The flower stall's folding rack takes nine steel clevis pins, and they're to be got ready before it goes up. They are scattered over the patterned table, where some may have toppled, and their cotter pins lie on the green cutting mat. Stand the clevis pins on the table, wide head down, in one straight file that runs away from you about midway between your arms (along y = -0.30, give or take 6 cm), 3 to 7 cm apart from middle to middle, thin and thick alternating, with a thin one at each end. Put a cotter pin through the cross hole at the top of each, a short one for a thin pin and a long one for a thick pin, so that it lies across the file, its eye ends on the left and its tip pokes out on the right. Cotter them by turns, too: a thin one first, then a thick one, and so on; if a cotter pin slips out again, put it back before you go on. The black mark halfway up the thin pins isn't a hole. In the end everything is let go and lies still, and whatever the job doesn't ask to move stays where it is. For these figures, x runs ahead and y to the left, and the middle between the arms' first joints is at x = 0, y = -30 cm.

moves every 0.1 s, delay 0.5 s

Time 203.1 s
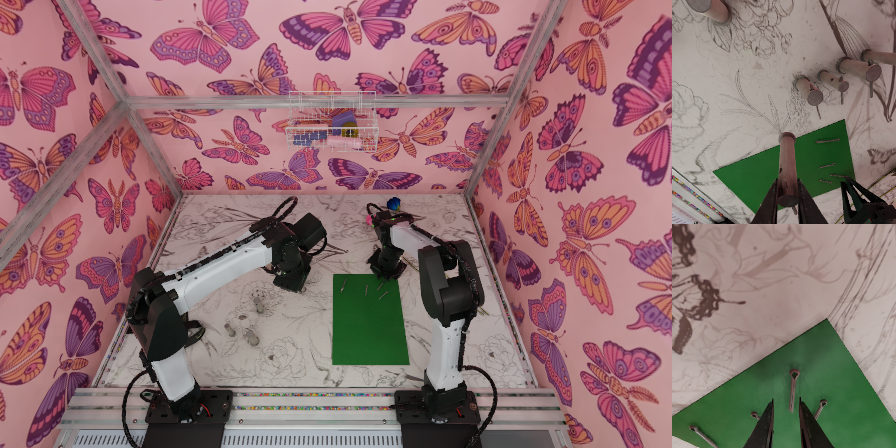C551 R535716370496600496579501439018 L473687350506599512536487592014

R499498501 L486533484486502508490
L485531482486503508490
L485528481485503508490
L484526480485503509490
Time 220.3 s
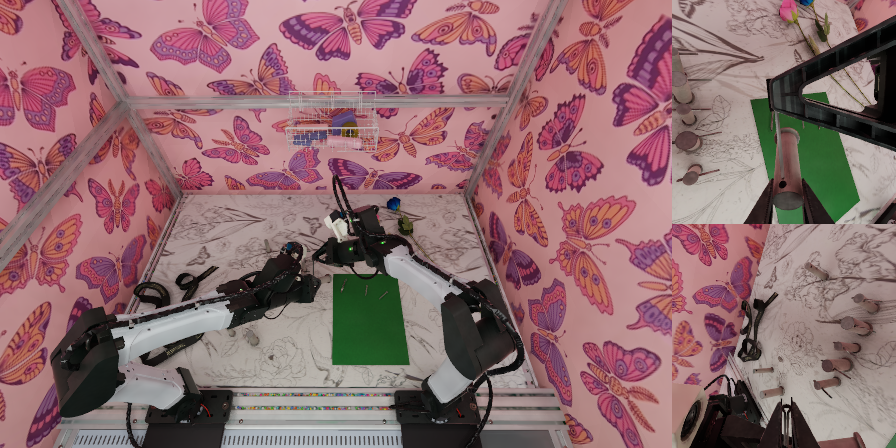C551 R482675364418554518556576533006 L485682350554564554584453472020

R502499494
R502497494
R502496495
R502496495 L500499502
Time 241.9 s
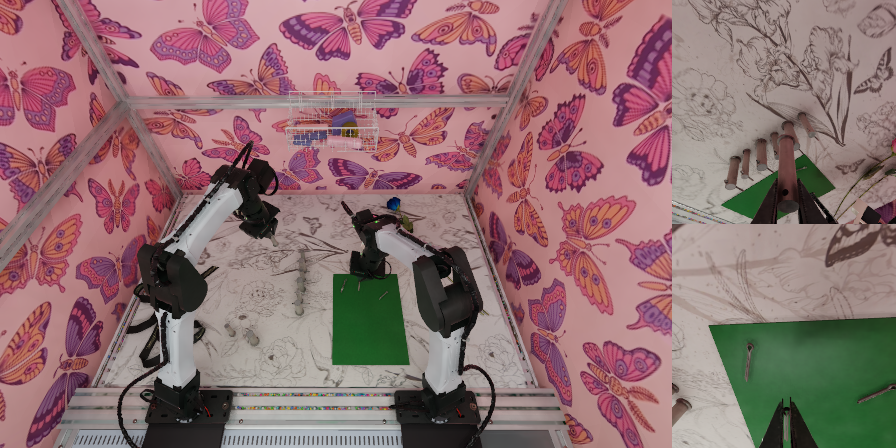C551 R514707366478597501597522491005 L451678381515598512560481578014

R478453500511493519497 L537477494529523492490
R477452501512493520497 L537476494529522492490
R477451501513493520497 L537475494530522492490
R478451500513493520497 L536474495531521493490
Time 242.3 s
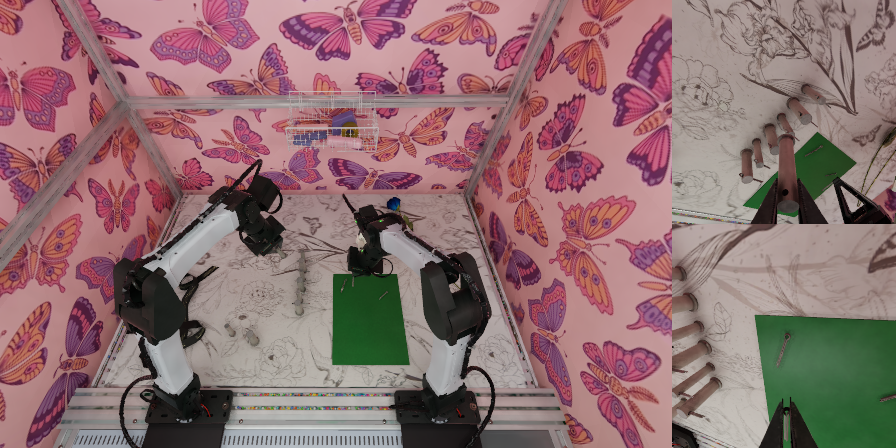C551 R509700366464593505593536498005 L458678371524595520574469560014

R478449501514493520497 L536473496532520493490
R477449501514493520497 L536472496533519494490
R477448501515493520497 L536470496534518493490
R477448500515493520497 L536471496534517493490
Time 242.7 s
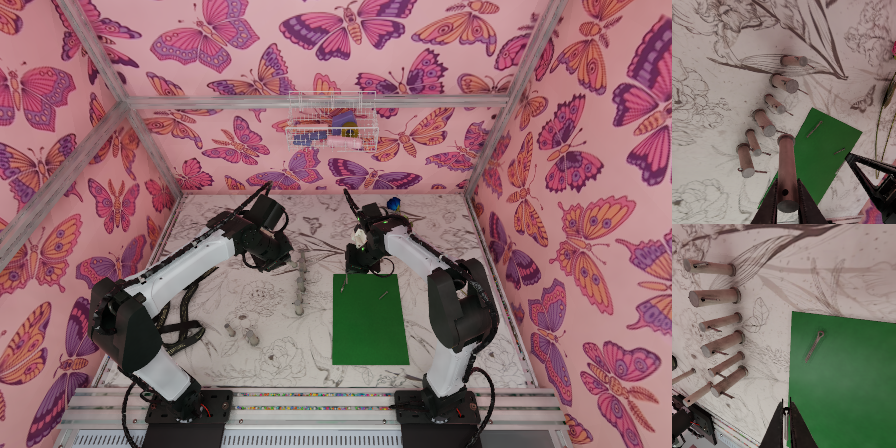C551 R504694366450586507587550504005 L467678362534590528583458536014

R477447499515493520497 L536472496535517493490
R479448500515494519497 L531482503530512493490
R481451500514495518497 L525490509526508493490
R483454499512496516497 L520492515521504492490
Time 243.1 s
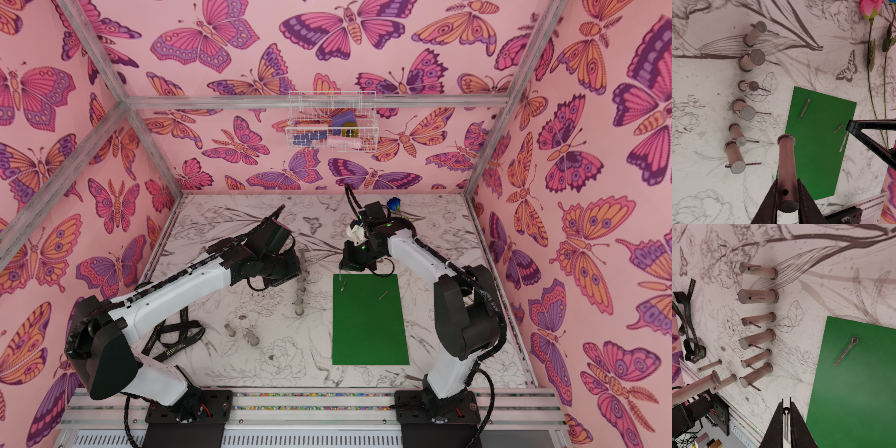C551 R499688366438578511578561512005 L475679353542583537587452510014

R485457498511496514497 L518489516519503492490
R487459498510497511497 L519482516517503491490
R486464495509497510497 L519477516515502491490
R485467493509497509497 L517475515513502492490
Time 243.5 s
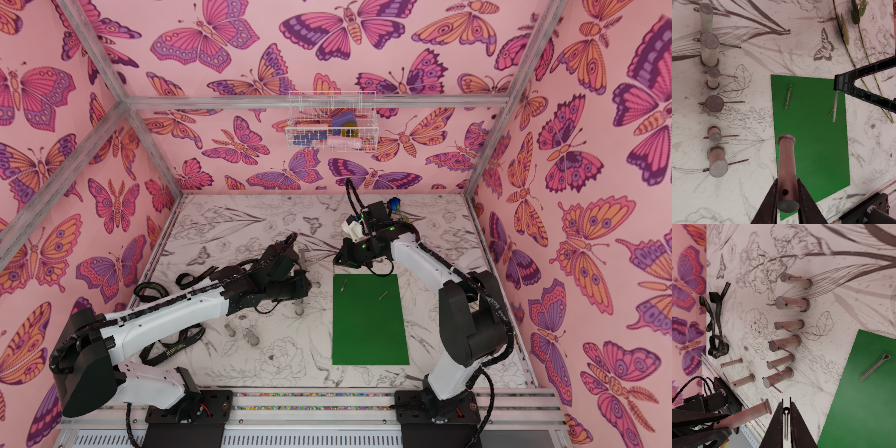C551 R495682366428568514569569520005 L480684346548576543587452488014

R484470492508498509497 L515475514512501493490
R485470493508498508497 L514477513511501494490
R486469495509498508497 L513478512511501494490
R487468496509499508497 L513478512510501494490
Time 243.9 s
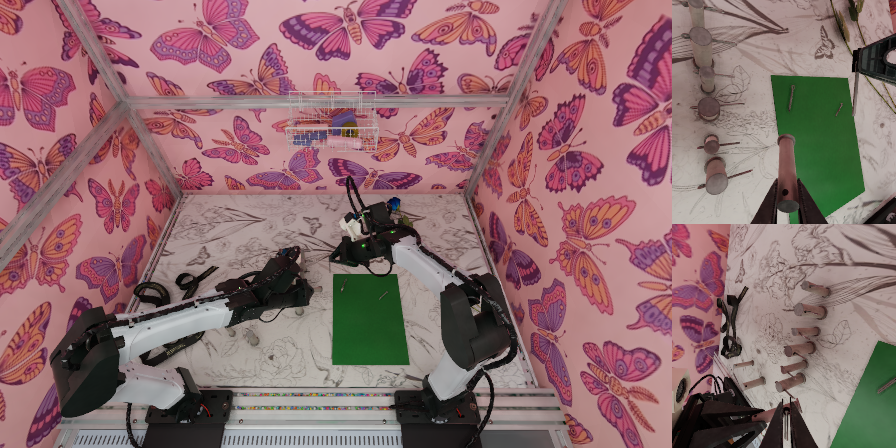C551 R493680367424563515565573523005 L481688347549573547586452484014

R488469496509499508497 L512480511509501494490
R490468497509499507497 L510483509507501495490
R492467499509499507497 L508486507505500496490
R494466501509500506497 L506490505503500497490
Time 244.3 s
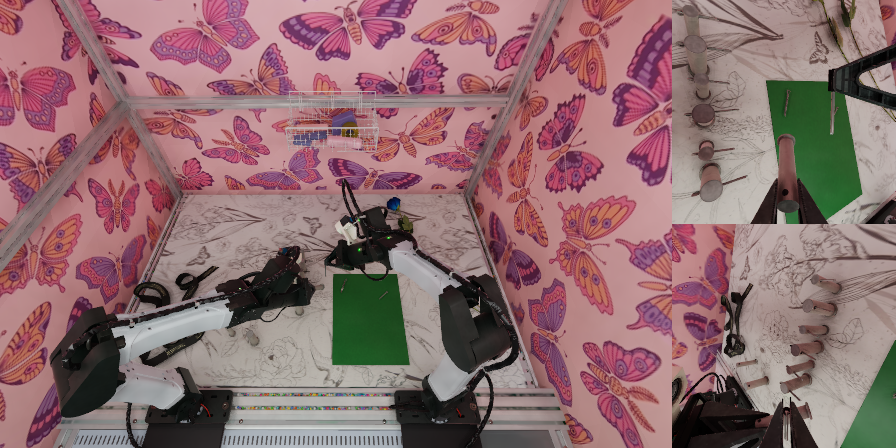C551 R489681364422561514563574524005 L482687348551571549586451482014

R495467501508500506497 L504493503
R496468500508499506497 L502494502
R496468500508499505497 L502496501
R496471499507499505497 L501498501
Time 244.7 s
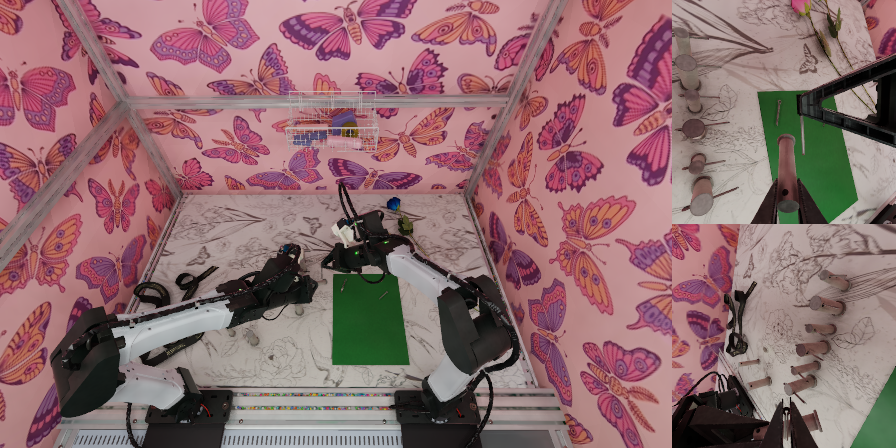C551 R487682363421560514561575525005 L484684350553566553584450478014

R496479500505499504497
R497488501503500502497
R498495502
R498496502
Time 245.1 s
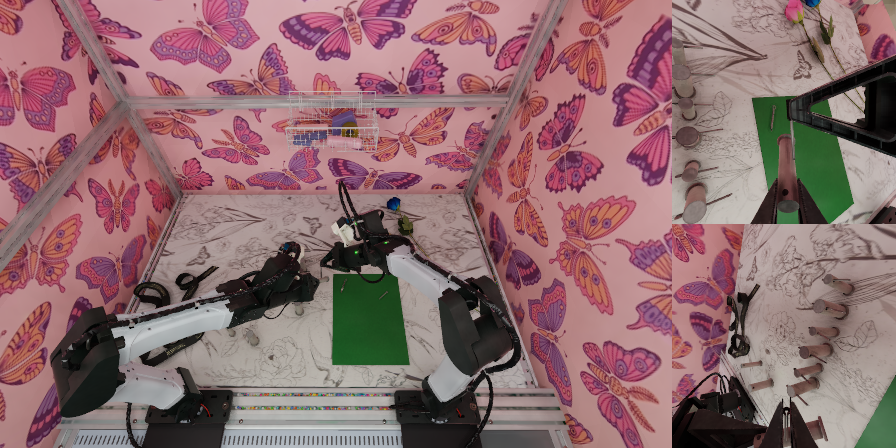C551 R487679363420558516560575527005 L485682350554564554583449477014

R499496502
R499497502
hold
hold
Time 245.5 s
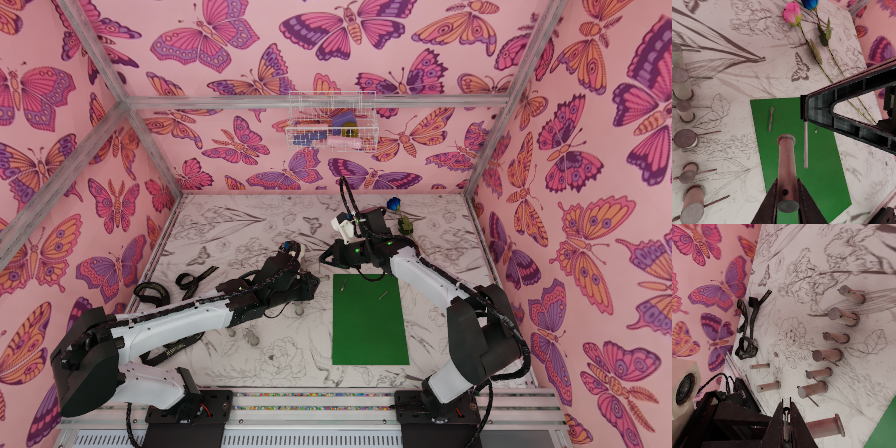C551 R486675363418555518558576530005 L485682350555564554583449477014

hold
R496504498500500501497
R493506496501500502497
R491508495
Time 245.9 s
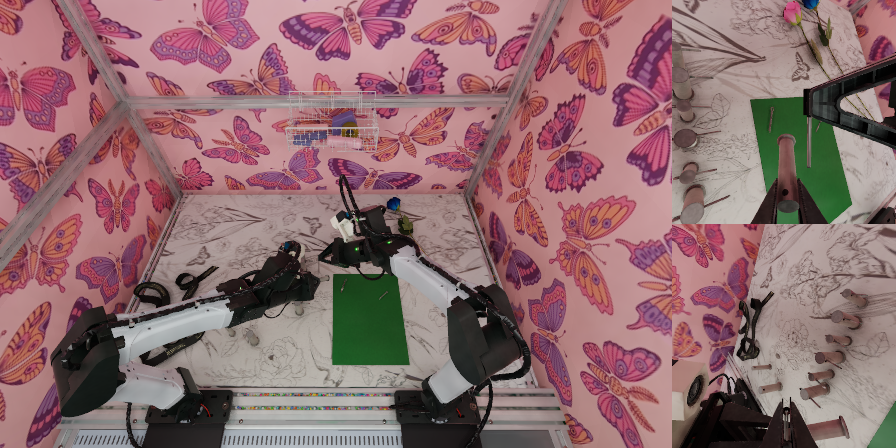C551 R486673363418554519557576531005 L485682350554564554583449477014

R495511496
R499512495
R501513495
R502514495
R503512496
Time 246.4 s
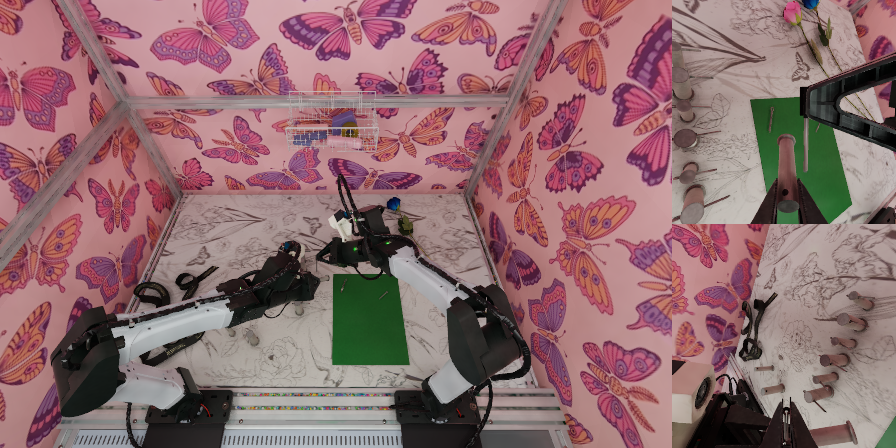C551 R483672363417552519555576533005 L485682350554564554583449477014

R504509498
R505509499
R505509498
R504508498
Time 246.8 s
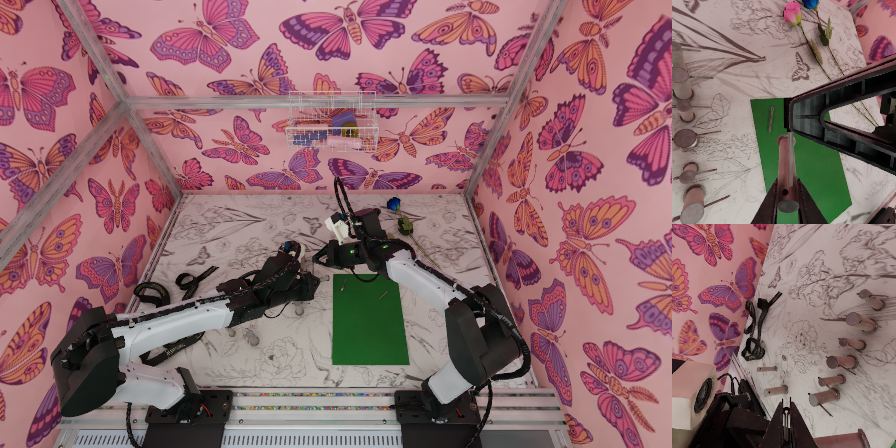C551 R482674361416551518554577533005 L485682350554564554583449477014

R503504500
hold
R501501498
R500502496
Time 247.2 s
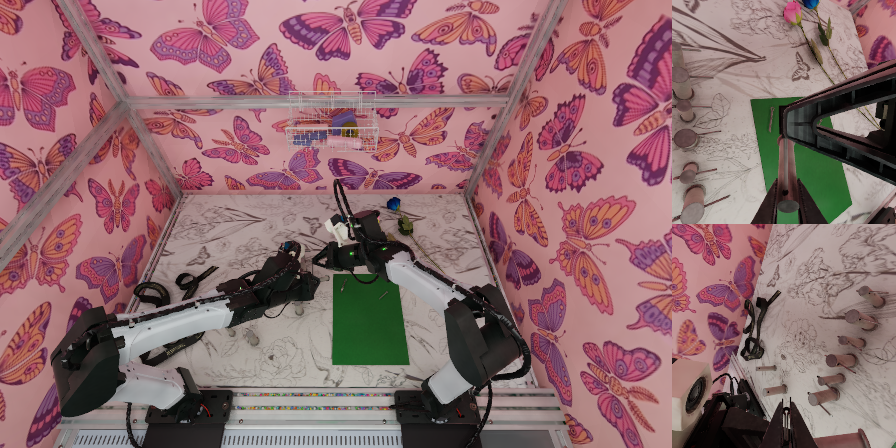C551 R482675361417552519555577533005 L485682350554564554583449477014

R501503495
R501502495
R500502496
R500502496
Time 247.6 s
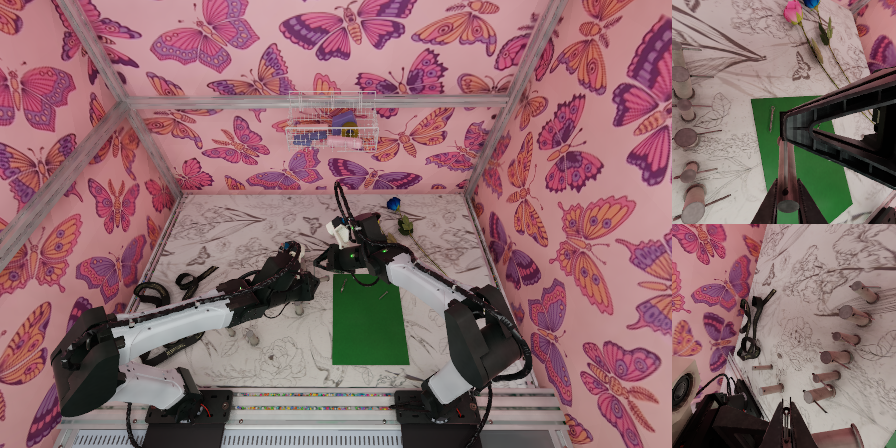C551 R483676361417553519556576532005 L485682350554564554583449477014

R499503497
R499503497
R499503497
R499503497
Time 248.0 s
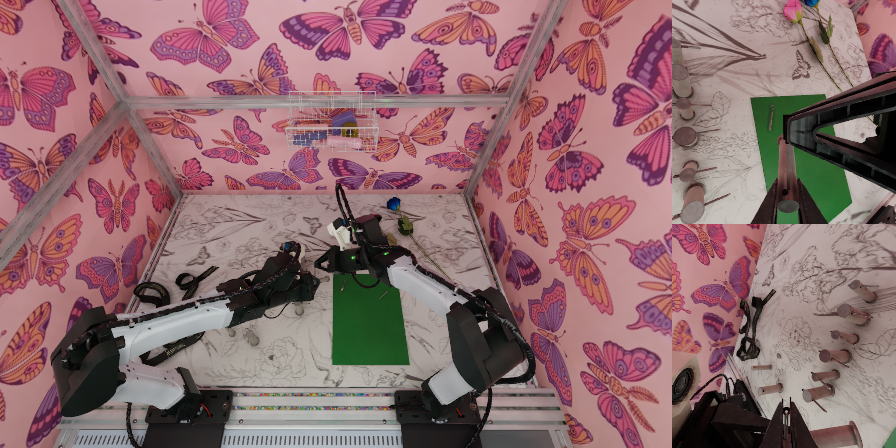C551 R484676360417552520556576533005 L485682350555565553583449477014

R499503497
R499503497
R500503497
R500503498
R500503498
R500503498
R500502498
R500503498
R500502498
R500502498
R500502498
R500504498
R499505499498500500497
R499505499
R499505499
R499504499
R500504500
R500501502
R500501502
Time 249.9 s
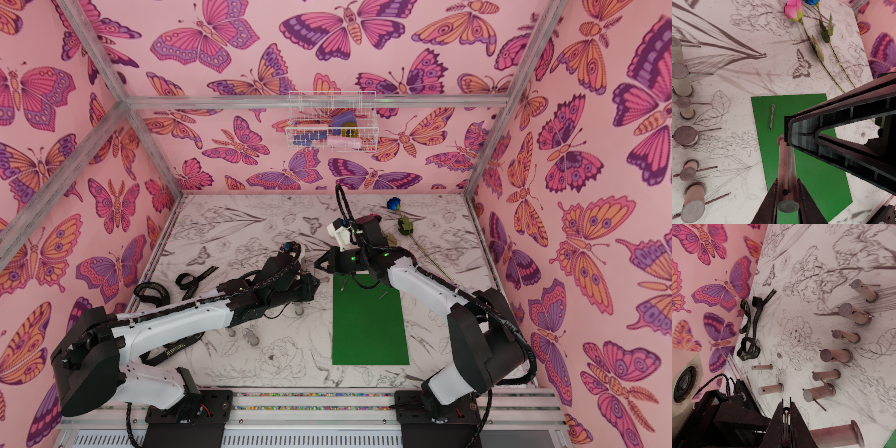C551 R483676360417552520556576532005 L485682350554565553583449477014

R499501502
R499501502
R500501502
R500501502
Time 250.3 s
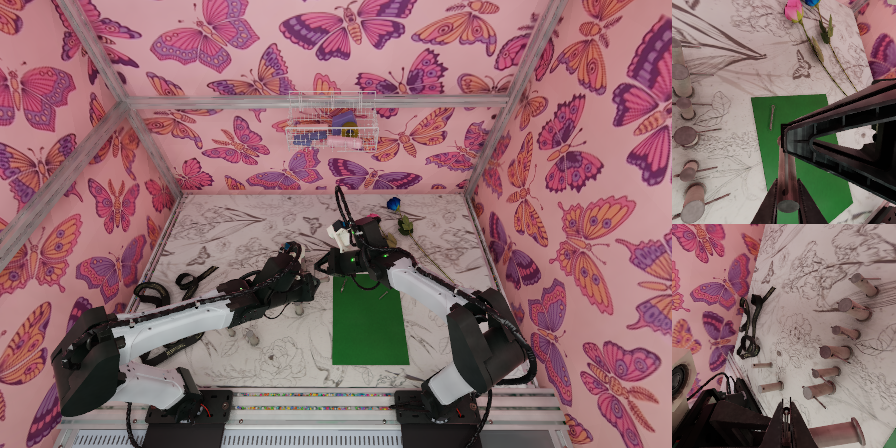C551 R483677359417553519556577531005 L485682350554565554583449477014

R500501502
R500500502
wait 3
R501500500503499499497 L500500499501502501490
R503500499505498499497 L499500499503503503490
R502499498507497499497 L499500500504505504490
R502499497509496498497 L499501500505506505490
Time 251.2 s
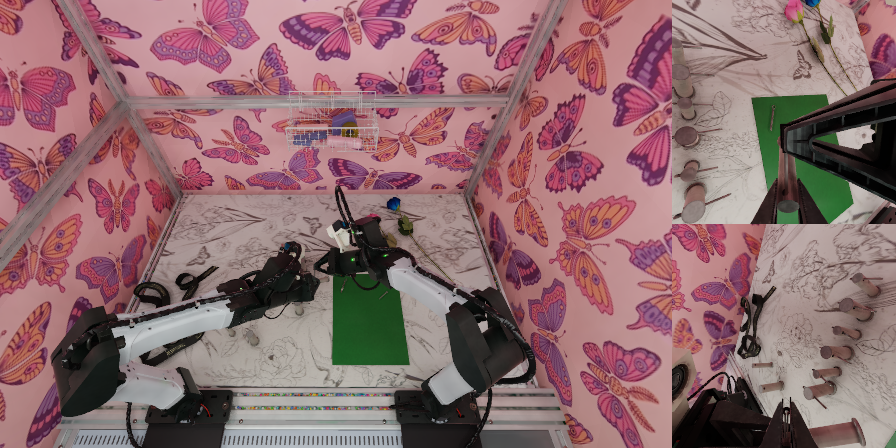C551 R483677359417552519555577531005 L485682350554565554583449478014

R502499497510496497497 L499500500506507506490
R502499497510496497497 L499500500506507506490
R502499496510496496497 L499500500506507506490
R501499496510496496497 L499500500506507506490
R502499495511496496497 L499500500506507506490
R502500495511496496497 L499500500506507506490
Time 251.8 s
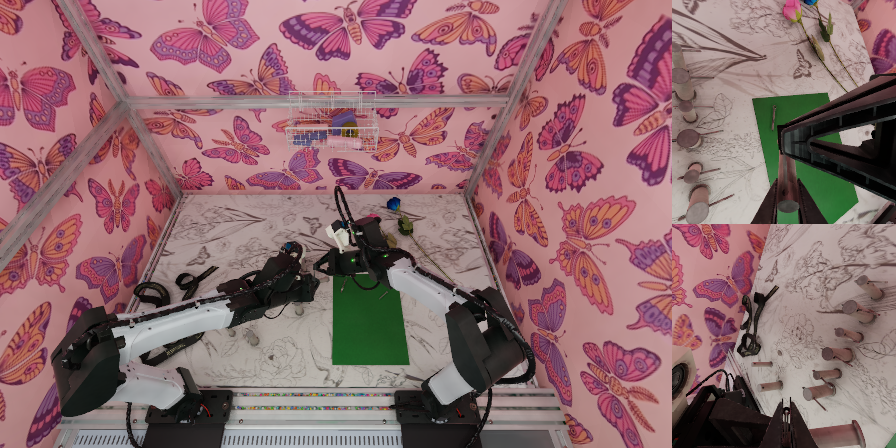C551 R483677359416551518554576537005 L485683350554565554584453473014

R502499495511496496497 L499500500506507506490
R502499496511497496497 L499500500506507506490
R502500495509498496497 L500499500505505504490
R503501494507499497497 L500499500504504503490
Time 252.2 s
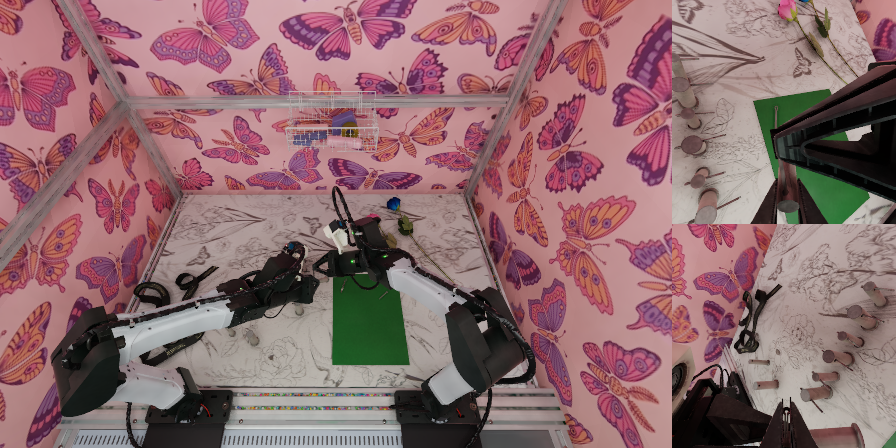C551 R482677358416551518553572545005 L485683350553566553585459466014

R504501495506501498497 L500499500503503501490
R504501495505501498497 L500499500502502501490
R504501496504502498497
R503501496504502498497
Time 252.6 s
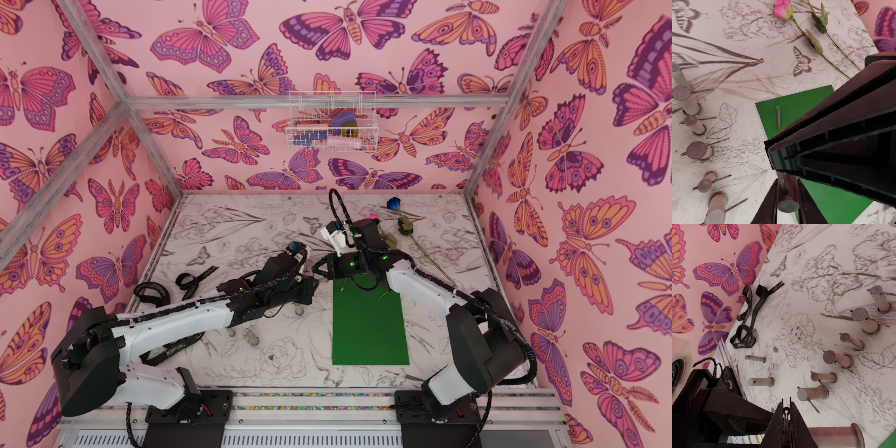C551 R482677356416551517552568552005 L485683350553566553585464460014

R503501496503502498497
R503501496502502498497
R503501497502501497497
R503501497501501497497
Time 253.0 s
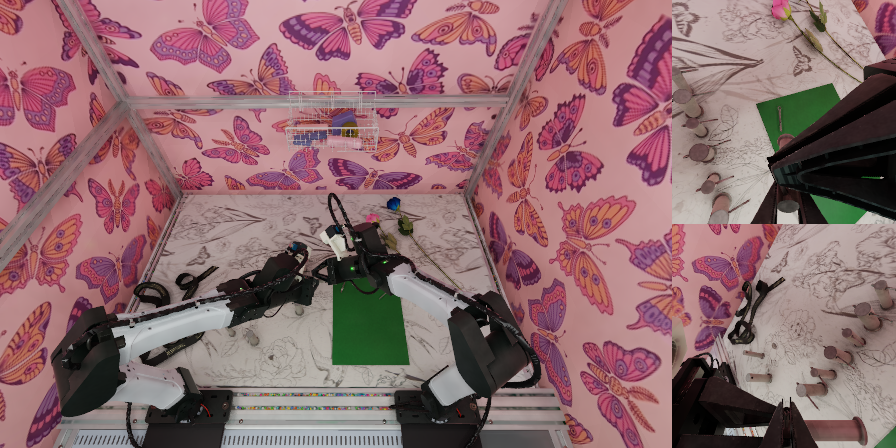C551 R482678355416551517551567553005 L485683350553566554584466459014

R503501496501501497497
R503501496501501497497
R503501497
R502501497
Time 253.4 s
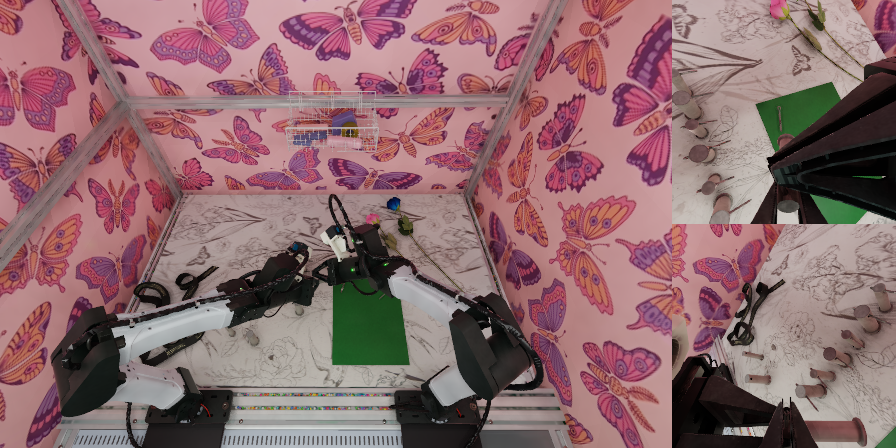C551 R482678355415550518551566555005 L485683350553566553584467458014

R501502497
R501502497
R501502497
R501502498
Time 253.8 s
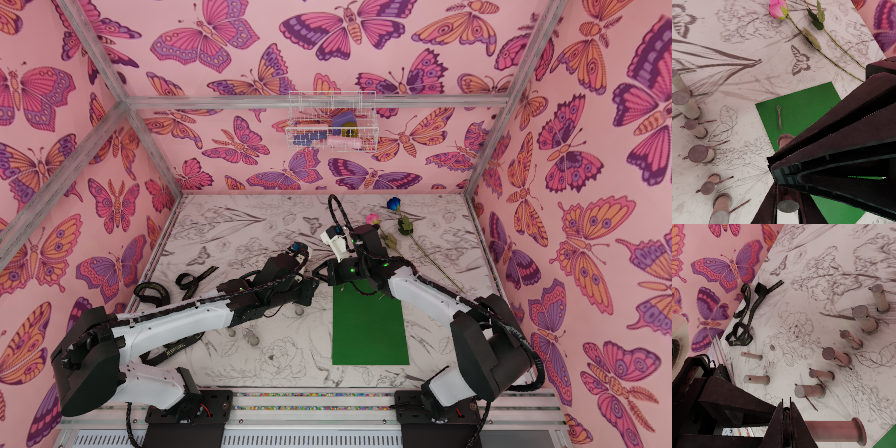C551 R482678355416551520553565555005 L485683350554566553584466457014

R500502498
R500501498 L498499501
R500501498 L498499501
R500501498 L498499501
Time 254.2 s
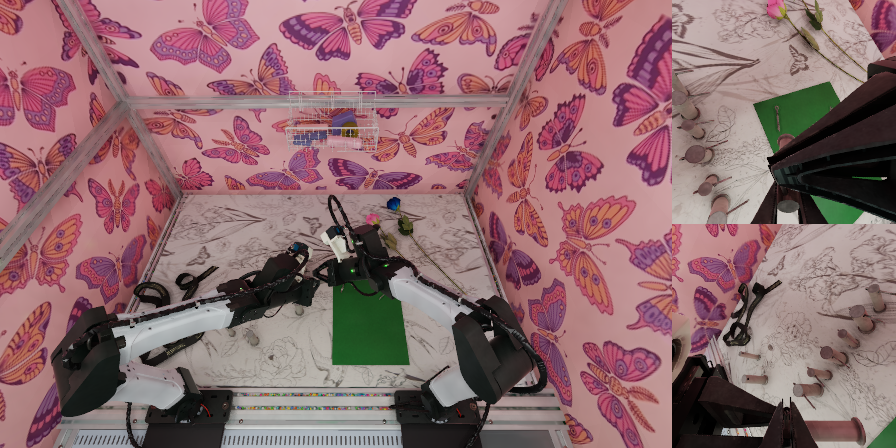C551 R483678354417552520554564555005 L485683349554566553583466457014

R500501498 L498499501
L498499501
L498499501
R500502499 L499499501
R500502499 L499500501
R500502499
R500502499499500500515
R500502499499500500515
R500501499499500500512
R497497498 L500499503
R497497498 L501499503
R497497498 L501499503
R510491498498499500500 L501499503
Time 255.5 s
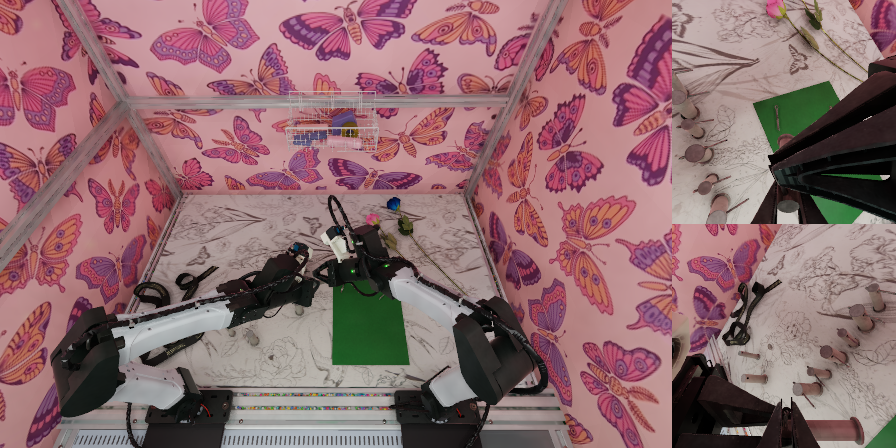C551 R483679354418553521555563554018 L485683349554566552584466457014

R524486499496500498500 L501499503
R525493503491503493500 L501499503
R519498509489506490500 L502500501
R513504516490508487500 L499504493492497499490
R513510525490511485500 L497510483483495499490
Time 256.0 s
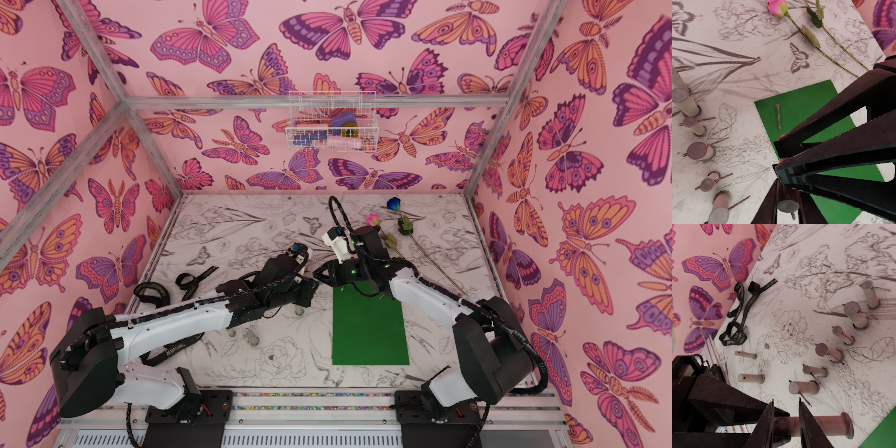C551 R484679354418554521555564554018 L485683349553566552584466457014

R515516529491514483500 L494511478477491499490
R516517531492516482500 L492512475474489500490
R517516532493518481500 L489515472472487501490
R518516534494519481500 L488518469471486502490
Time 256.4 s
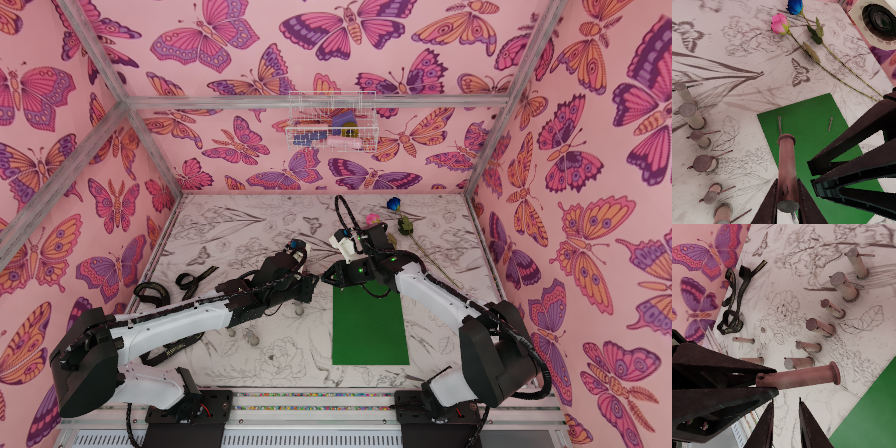C551 R490681351423563512561567543018 L485680352553562558584465459014

R518516535494519480500 L487520467470486504490
R517517534495519480500 L486521466470485504490
R517517534496520480500 L486522466470485505490
R518517532496520479500 L484526466469484506490
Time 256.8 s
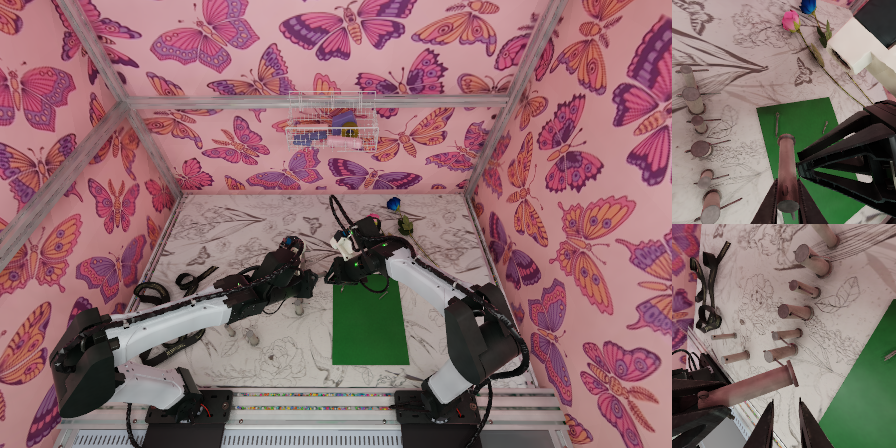C551 R492688354436576506575561527018 L484678351550567555586455476014

R519517532497520479500 L483527465469484508490
R519517533498520478500 L483527465469483508490
R520518532498521478500 L483525463470483508490
R520519532499521477500 L482525462470482509490
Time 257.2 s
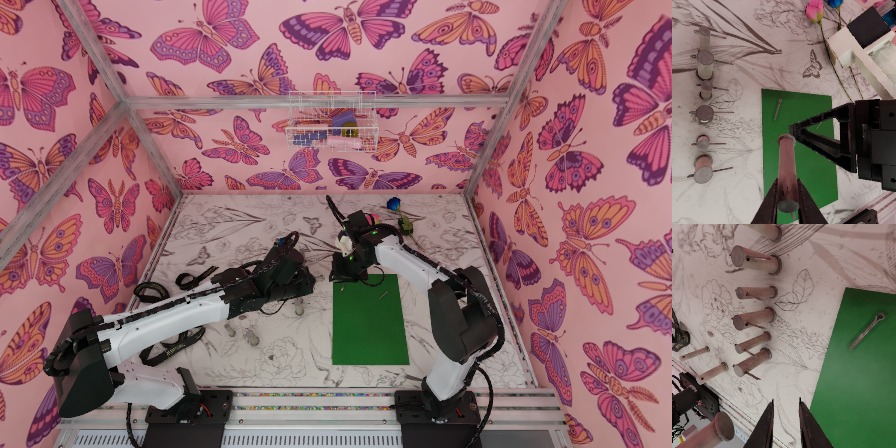C551 R496695358451587502587548509018 L482676347545574550585448500014

R521519531500521477500 L481524461472481511490
R522519531500521477500 L480523461474480514490
R521521529501519478500 L478523461475479516490
R520523528502518480500 L474522463476478518490
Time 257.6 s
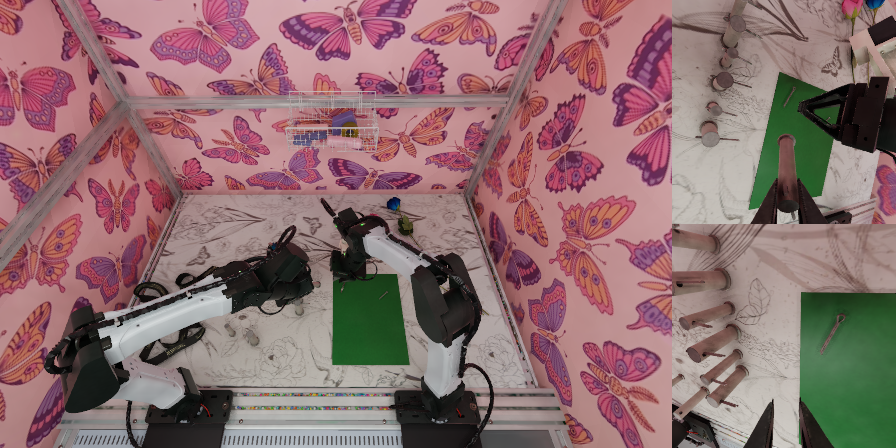C551 R498701362469595499595531493018 L480677344538582543582449526014

R518523523504513485500 L471522464476477518490
R515522520506510489500 L469521464475477518490
R511513520508507493500 L469519463475477517490
R510509519507505494500 L469518462474477517490
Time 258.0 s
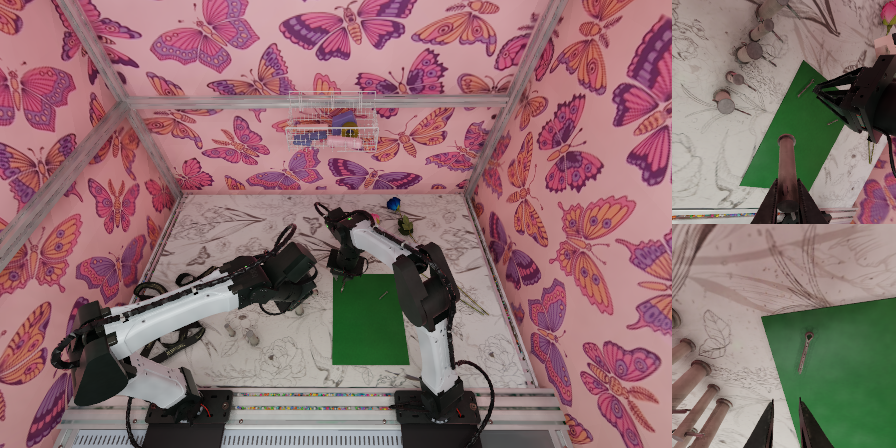C551 R501708366487599495597512477018 L480678339530589535575456549014

R509506519507504495500 L468522458472480516490
R509505518507504495500 L468525454469482516490
R509505518507504495500 L470538461472487514490
R509505518507504495500 L473548469477491513490
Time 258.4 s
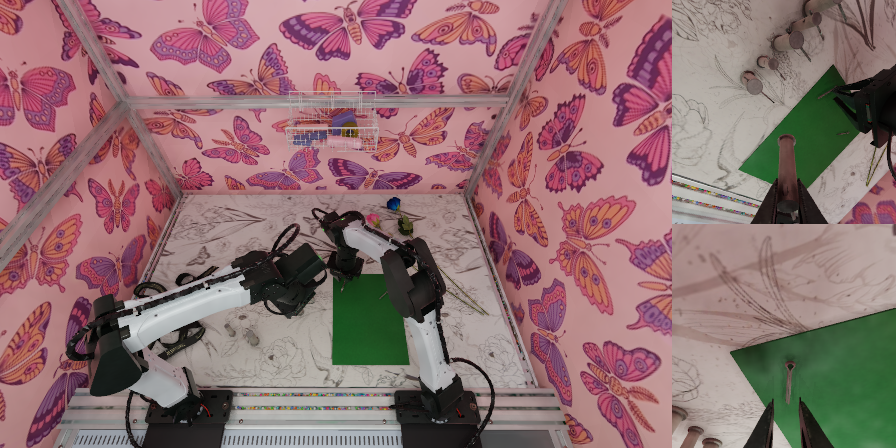C551 R503714367496600493595502469018 L478679336518594528563467570014

R509504516505503496500 L475550476481494512490
R507502512504502497500 L478553481483495512490
R504500508503501498500 L482548486485496510490
R502497507 L483543486486497509490
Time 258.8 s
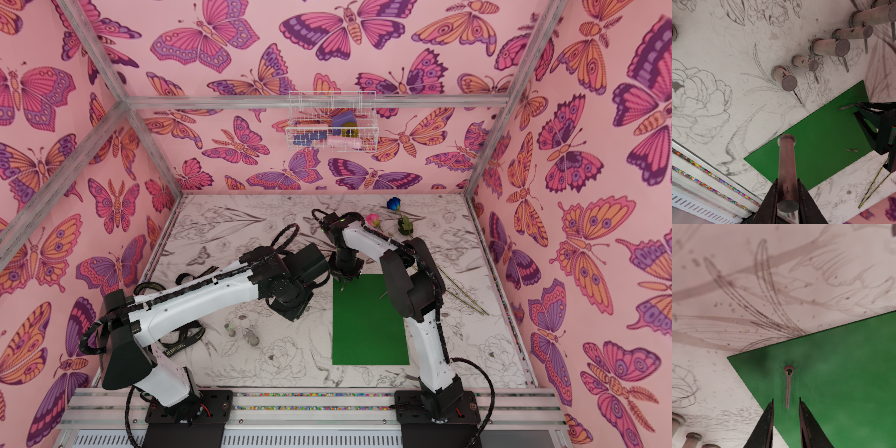C551 R504715368496600494595502468018 L476682332511598517550480584014

R501497505 L482538486486497509490
R500497503 L482533485486497509490
R499497501 L481530483485498510490
R499498500 L479529481485498510490
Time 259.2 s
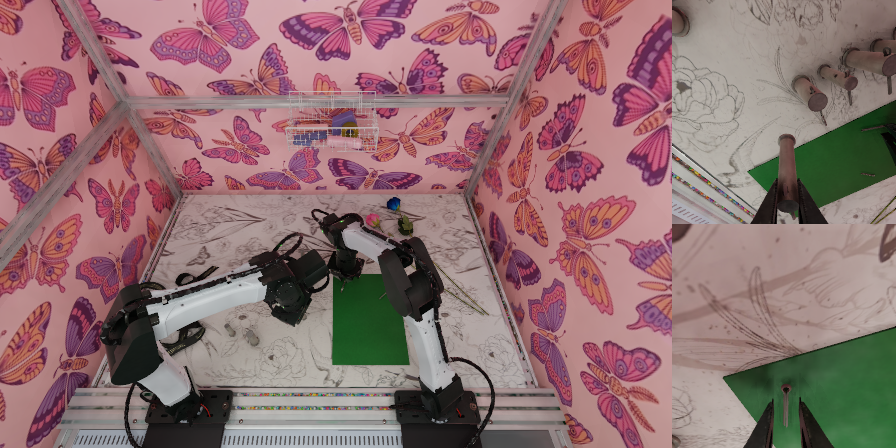C551 R505717370500600497594499467018 L474694334509599513545485588014

R499498500 L478526478484498511490
L478523478484499511490
L478522477484499511490
L479521478484498510490
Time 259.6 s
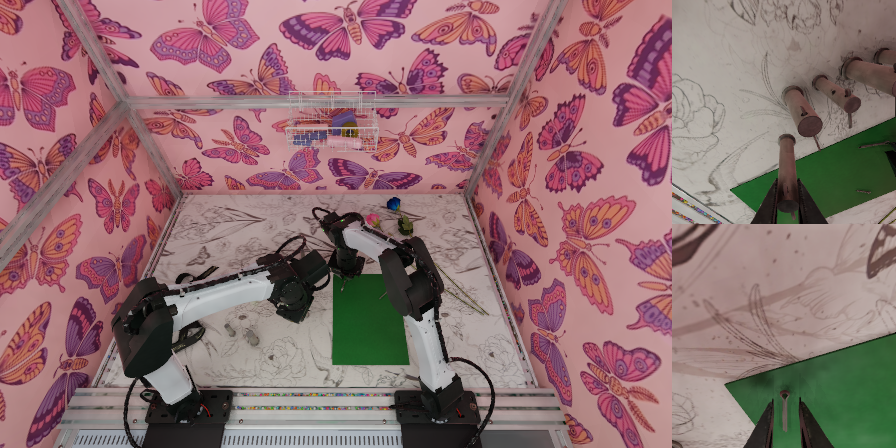C551 R506716372501600499594499467018 L475699338510599514541483590014

L480518479485499509490
L481516477485499509490
L482515474485500509490
L482514472485501510490
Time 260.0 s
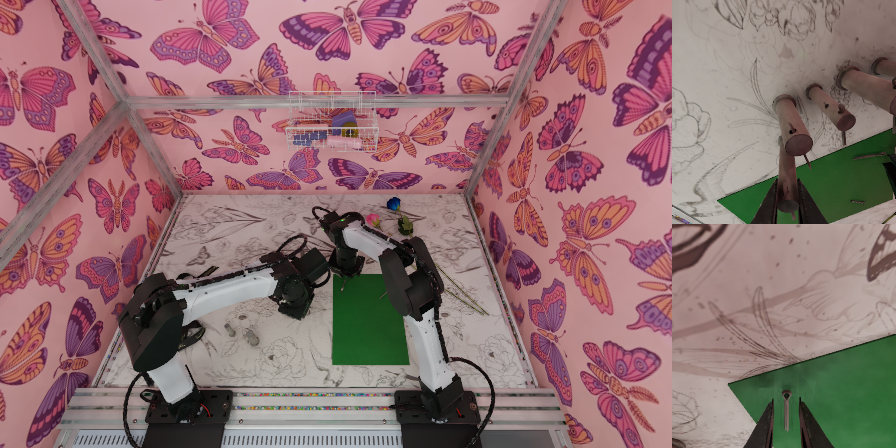C551 R505716372500600499594499467018 L475702341509599514539484591014

L483514471485501510490
L482514471485501510490
L482514471485501510490
L482511474486501509490
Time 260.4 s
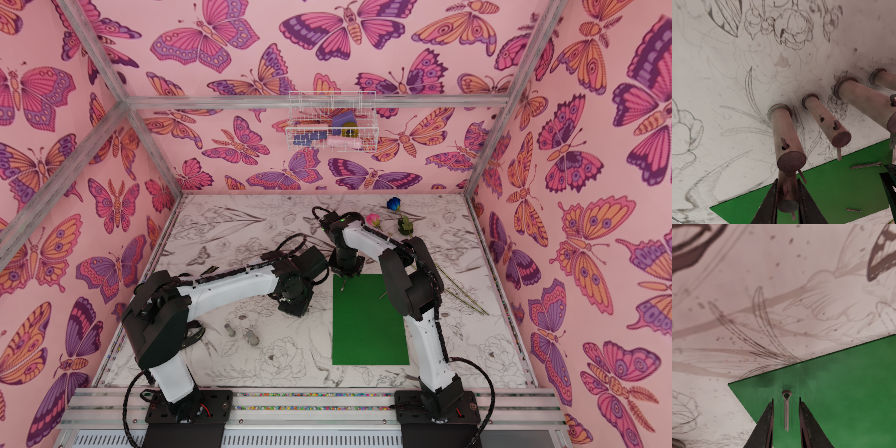C551 R505716372500600499594499467018 L474703343509599514537484592014

L481510475487500509490
L480509476488500509490
L483505481492500508490
L486501487495500506490
L488501491497500505490
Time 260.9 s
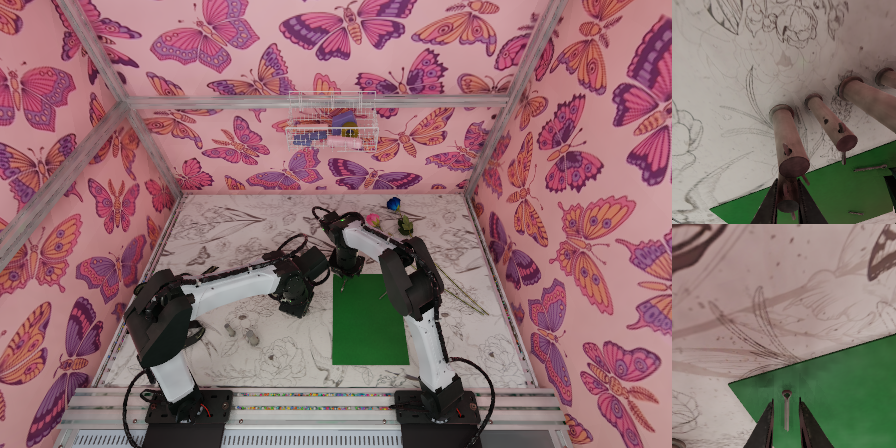C551 R505716372500600499594500467018 L475705342509599512537486592014

L492500495498500503490
L495500497
L498499500
hold
